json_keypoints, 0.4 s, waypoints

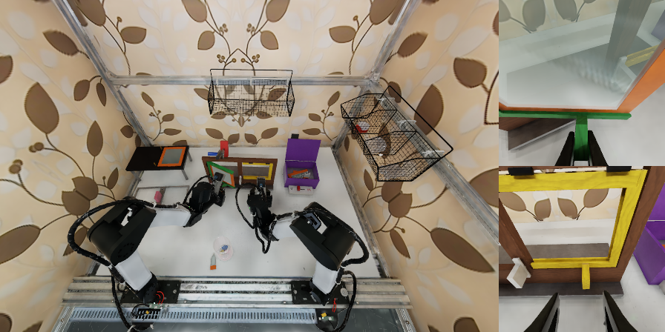R 388 -97 97, 97 -2 -25, -3 -100 -1, 41. L 404 76 68, 78 -40 -48, -46 -89 -2, 11. Camera -55 -54 801, 63 0 -78, 0 -100 0
{"right": {"points": [271.5, -94.4, 127.9, 388.4, -66.9, 97.8, 386.7, -127.6, 97.0]}, "left": {"points": [309.9, 123.3, 126.1, 396.5, 62.1, 67.7, 410.6, 89.4, 68.3]}}

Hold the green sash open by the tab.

{"right": {"points": [273.9, -96.7, 117.7, 390.8, -72.4, 85.2, 388.0, -132.0, 85.4]}, "left": {"points": [323.5, 85.9, 125.4, 423.4, 50.2, 67.8, 429.3, 75.9, 68.1]}}
